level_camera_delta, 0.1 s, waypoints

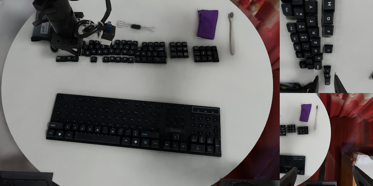R 349 240 243, -1 89 46, 100 3 -4, 92. L -181 479 357, 1 100 4, -3 4 -100, 24. Camera 535, -2 91 42, 100 2 0

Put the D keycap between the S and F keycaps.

R500500500500500500500 L479492502501502500499
